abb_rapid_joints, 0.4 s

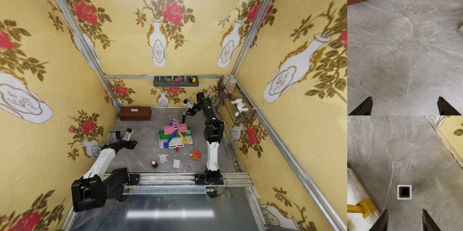R joints 4 129 128 -67 -30 -50, 507 -186 187, 29 52 -80, 87 -50 0, 44. L joints 9 58 31 -29 17 22, 260 296 105, 58 -21 -79, -32 -95 2, 81. Camera -134 -53 893, 65 0 -76, 0 -100 -1
T_ROB_R: MoveAbsJ [4.2,129.2,127.7,-67.2,-29.7,-50.5], vmax, fine, tool0;
T_ROB_R: g_MoveTo 44.1;
T_ROB_L: MoveAbsJ [9.1,58.2,31.2,-29.2,17.3,22.2], vmax, fine, tool0;
T_ROB_L: g_MoveTo 81.3;

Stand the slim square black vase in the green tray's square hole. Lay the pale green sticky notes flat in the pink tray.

T_ROB_R: MoveAbsJ [4.2,128.7,126.9,-66.7,-29.6,-50.4], vmax, fine, tool0;
T_ROB_R: g_MoveTo 44.2;
T_ROB_L: MoveAbsJ [21.9,55.1,26.0,-23.0,11.7,15.3], vmax, fine, tool0;
T_ROB_L: g_MoveTo 72.0;
